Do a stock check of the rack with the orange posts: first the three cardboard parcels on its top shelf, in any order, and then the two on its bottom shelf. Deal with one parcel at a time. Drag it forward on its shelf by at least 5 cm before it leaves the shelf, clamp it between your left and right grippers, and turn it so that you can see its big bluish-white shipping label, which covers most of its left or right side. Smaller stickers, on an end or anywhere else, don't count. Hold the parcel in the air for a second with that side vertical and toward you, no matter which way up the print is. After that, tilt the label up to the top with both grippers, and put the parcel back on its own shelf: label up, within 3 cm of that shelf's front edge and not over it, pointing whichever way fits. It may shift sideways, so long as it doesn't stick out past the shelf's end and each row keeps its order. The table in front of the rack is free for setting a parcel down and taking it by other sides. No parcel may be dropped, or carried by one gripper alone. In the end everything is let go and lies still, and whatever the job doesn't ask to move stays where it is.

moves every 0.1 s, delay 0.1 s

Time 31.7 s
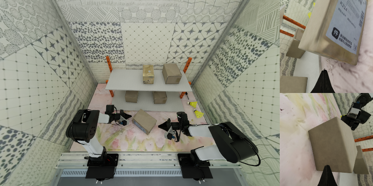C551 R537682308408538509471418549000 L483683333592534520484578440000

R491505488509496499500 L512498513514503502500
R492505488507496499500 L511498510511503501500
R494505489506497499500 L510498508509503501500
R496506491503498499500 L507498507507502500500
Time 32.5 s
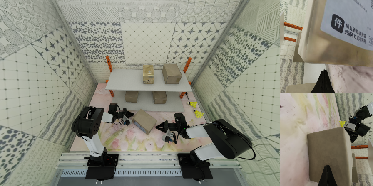C551 R531683306407536508468411532000 L488684338592534522478587456000

R500505492 L504498502503501500500
R501504493 L502498501
R502505492 L502498500
R502505491 L502498500
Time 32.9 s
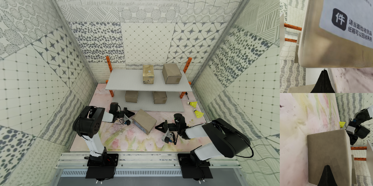C551 R531683306407536509468410530000 L489684339591534522477588458000

R502506491497500498500 L502498499
R502505492 L502498499
R501502495 L501498500
R501501497 L501498500
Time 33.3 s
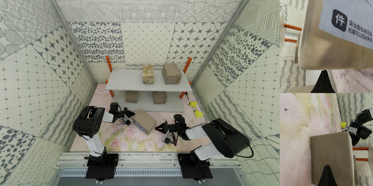C551 R531684304407537508467411531000 L489684339591534522477588459000

hold
hold
hold
hold
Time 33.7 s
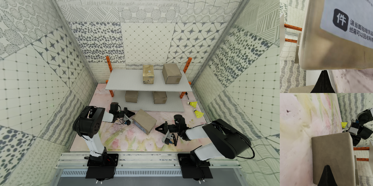C551 R531685304408538508467411532000 L489684339591534522477588459000

hold
R497499503 L501500497
R495499506501500500500 L502501494499500499500
R490499512 L505501490
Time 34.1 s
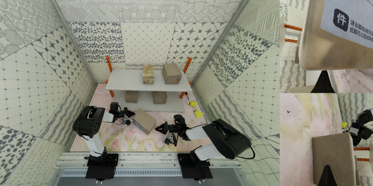C551 R531685303408538507466411532000 L490684339592534522477589459000

R485498518502501501500 L508502485
R483495522503502501500 L511504478494500499500
R484490524505503502500 L512503476493501499500
R491477526508503505500 L507493476493503498500
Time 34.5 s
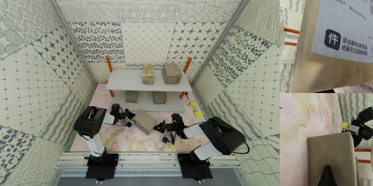C551 R527685306408539506465412532000 L492685335592533521478588459000

R495465532513503507500 L506486470491506495500
R502448540513503510500 L505467466491508492500
R506432545514503513500 L504452463492510489500
R503439539514501512500 L506461464491510490500
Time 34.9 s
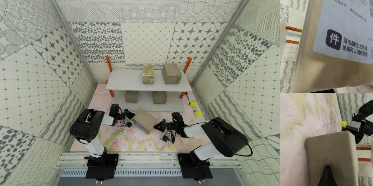C551 R529681309408537509467412533000 L491680335591533524479589459000

R503439538512498514500 L509455469492512486500
R505441535508495516500 L511451473492513483500
R507436538507493520500 L513447477492516479500
R506435534506491522500 L514443482493518477500
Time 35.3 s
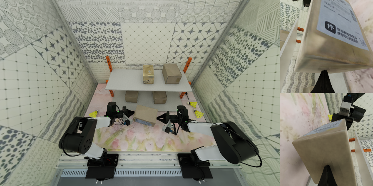C551 R533667322405527517479407529000 L491667334593526525487590458000

R501449521504489519500 L513452485495518480500
R498460510504488515500 L512460488497517483500
R495470501505489510500 L509472489500514489500
R494478497505490507500 L508480490501511493500
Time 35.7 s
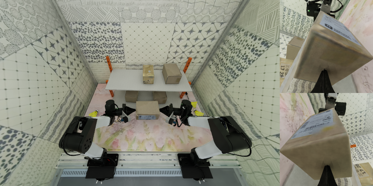C551 R536656331402511515494404528000 L493656333598510516498588453000

R494486496505492504500 L507484493503508496500
R494491497504494503500 L506488496503505497500
R493496497503495502500 L507492497503503498500
R493499496502496501500 L507494497503502499500
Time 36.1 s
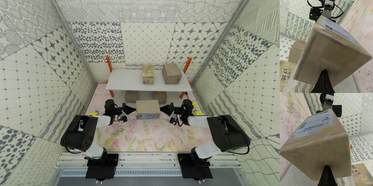C551 R536654332401508514496404526000 L493654332599507512500589454000

R493500496501496501500 L507494497502502499500
R492501495501497500500 L507495497
R493501495501497500500 L507495497
R493501495501497500500 L507495497
R493501495501497500500 L507495497
R493501495501496500500 L507495497
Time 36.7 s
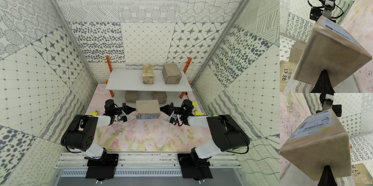C551 R536654332401507514497404526000 L493654332599506512500589454000

R493501495501497500500 L507496497
R493501495501497500500 L507496497
R493501495501497501500 L507496497
R493501495501497501500 L506497497
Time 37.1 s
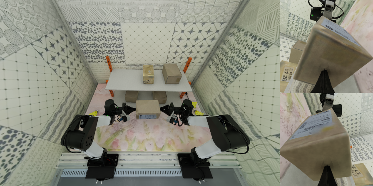C551 R536654332401507514496403526000 L493653332599506512500589455000

R493500495501496500500 L507497497
R493500496500496500500 L506497497
R493500496500496500500 L506497497
R493499496501496501500 L506497497
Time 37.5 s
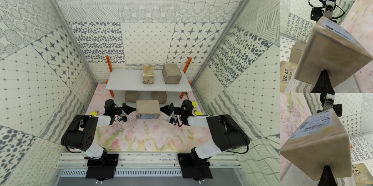C551 R536654332401508514496404526000 L493653332599506512500589455000

R493498496501496501500 L506497497
R493498496501496501500 L506497497
R492496495501496501500 L507495496
R491493495501495501500 L507493494501503500500
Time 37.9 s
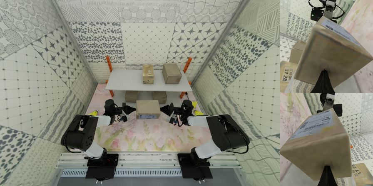C551 R536654332401508514496404526000 L493653332599506512500589455000

R488486495498495502500 L506487493496504499500
R484478495494495502500 L505480491492505498500
R481467496488496503500 L502470492486504497500
R479459496483496504500 L499462492482504497500
R478457497479497504500 L498460493477503497500
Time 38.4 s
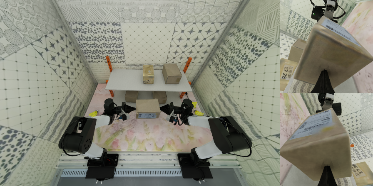C551 R535650332401507515498406534000 L492649333599506512502585447000

R477460496475497504500 L497462493473503497500
R476462497472498504500 L496466493470502496500
R475464497471498504500 L495469493468502496500
R473463498471499505500 L494470493468502496500
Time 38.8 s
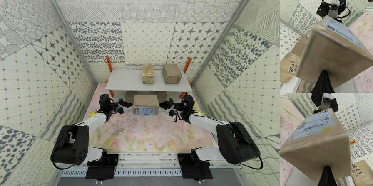C551 R531640333401507515502416554000 L488638335599505515507572431000

R472461499472499505500 L493469493468502495500
R470464502472500505500 L492469493469502495500
R469466504472501505500 L491470493469503494500
R467467506473502505500 L490472494469503494500
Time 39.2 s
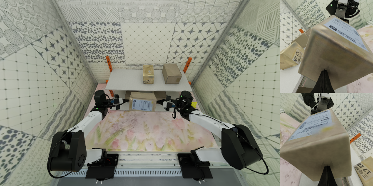C551 R525632335402508517507435576000 L483629339598505522516550415000

R466467508473503505500 L490473494468503493500
R464467510474503506500 L489475495468502492500
R463468513475504506500 L488477496468502492500
R461470516476505507500 L487478498469502491500
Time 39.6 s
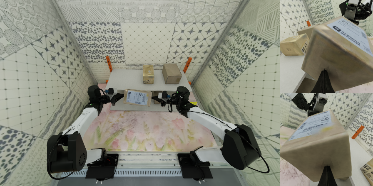C551 R517624337402510519514458590000 L475622344595507529527524407000

R459470519476506507500 L486477500470502490500
R457472522476508507500 L485481504470501489500
R457474524477509507500 L485484507471500489500
R466479518484507506500 L494488501478503490500
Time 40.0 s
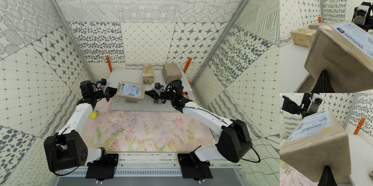C551 R506617343404511524522483596000 L464616352592508539539499408000

R466481519486507506500 L494488503480502490500
R463484521485506506500 L492487506481501490500
R461485520487505506500 L491485508483501491500
R459489521487505506500 L489483512486500492500
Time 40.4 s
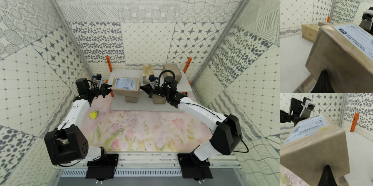C551 R498612351406512532532499595000 L457615358589509545546477414000

R458493521486506505500 L489483514488500492500
R457494523487506505500 L488483515490500492500
R456499524487506504500 L488486517491500492500
R456503525488506504500 L489488519491500492500
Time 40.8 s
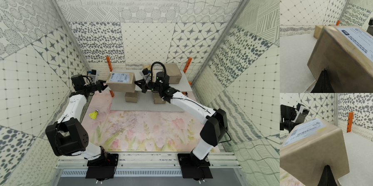C551 R489608360409512540541511591000 L447613367584511553553464423000

R457506525489505503500 L490488521493500493500
R457511526490505502500 L491491523495499494500
R458514525492505502500 L493495523497499495500
R460515523493504501500 L495496522498500496500
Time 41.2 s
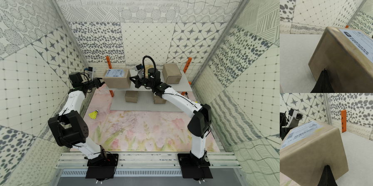C551 R480609372413515548550520584000 L438615378579512560557452433000

R462523518496503500500 L500504519499501497500
R464529513498501499500 L503512516499502497500
R468528506 L507511509500504497500
R472523498499497500500 L511508503502506498500
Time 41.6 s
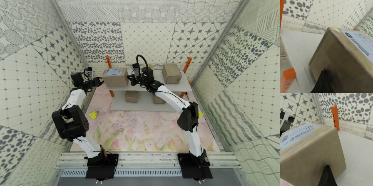C551 R475616382419519555559522578000 L433622386575514565561446441000

R475516490500495500500 L514506498503507498500
R479508487502495501500 L514505495503506499500
R481507488502495501500 L513509495502506499500
R488508494502496501500 L508507495501505499500
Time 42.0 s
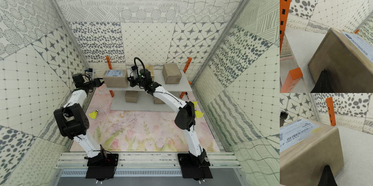C551 R474622384422524558562522575000 L432625388574513566561447442000

R493503498502497502500 L505505495500504499500
R496500500502497502500 L503504495500504499500
R501502501502498501500 L498504496500503500500
R504503502 L495504497
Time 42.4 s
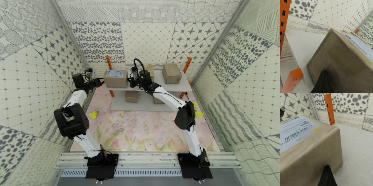C551 R474624385422525558563522574000 L432625388574513566562448441000

R507504502501499501500 L493504498500502500500
R508502502 L491504499
R510492504503500502500 L488504500501500501500
R510481506505500503500 L489504500
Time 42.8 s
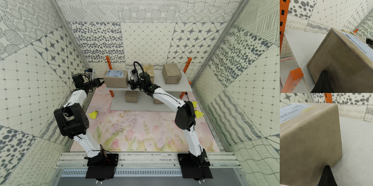C551 R475631384423530556563524574000 L432625388575512565560448440000

R512476506506501504500 L488503500
R514476506506501504500 L486503501
R514476505506501504500 L485502501501498501500
R512473506507501504500 L486503501
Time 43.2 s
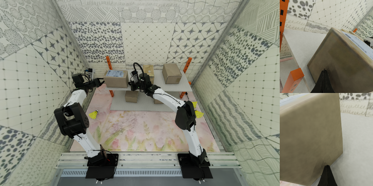C551 R475634383423532555563524574000 L431625388576512564559448439000

R512471508508501505500 L488503500
R511469508508501505500 L489503500
R511470508508501505500 L489503501
R510470508508502505500 L489503501
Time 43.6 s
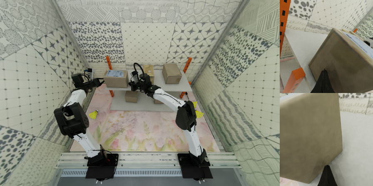C551 R476634383423532555563525574000 L430625388576512564560448439000

R510470508508502505500 L491503501
R509472507507501504500 L494502501
R506480505505501503500 L498500500
R502491502
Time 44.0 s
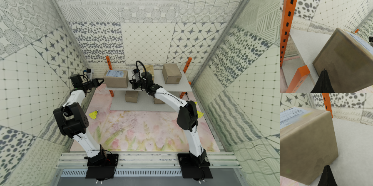C551 R478628384423526558563523574000 L428626389575512565561449440000

hold
R498503499
R498504499
R498503500
R499503500
R500503501
R500503501
R500503501
R499503500
R499503500
R500503493 L498499492500499501500
R502503486 L497498484501499501500
R504502472501501500500 L496498470502498502500
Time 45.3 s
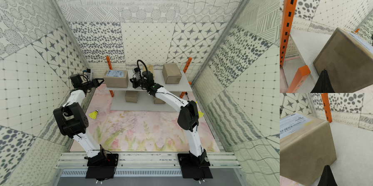C551 R479627385423525558563522574000 L427626388574512566562449440000

R505494460503501500500 L498494457504497503500
R503483455506501502500 L500487452506498504500
R507475456508502504500 L506483451509499506500
R513477460509503504500 L512485453509499506500
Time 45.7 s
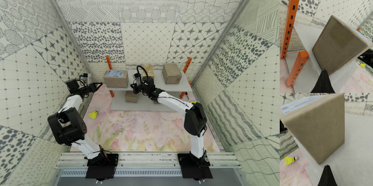C551 R480630372422528556562522575000 L425627377571514569565450443000

R518484462507504503500 L516491452508499506500
R514488475506504502500 L513494467506500504500
R518490478506503502500 L519493472506499504500
R524492479506503501500 L527495475506498504500
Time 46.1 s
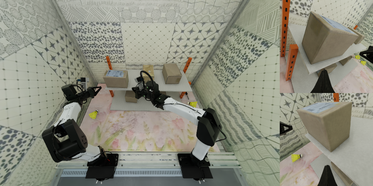C551 R485625360422524558563520576000 L428624364569512571568457441000

R532496475505503500500 L536498470505497504500
R524492483504503501500 L527494479505497504500
R526490489505503502500 L528493487505496503500
R530494492505503501500 L530498492503495502500
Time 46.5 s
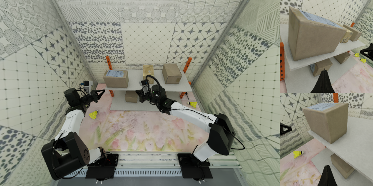C551 R492624352423522559563517576000 L437622356568511572570463439000

R538502490503503500500 L539503490501495502500
R531500493503502500500 L530499492502495501500
R530496494503501501500 L528496495503493502500
R530497494503500501500 L530499498502493501500
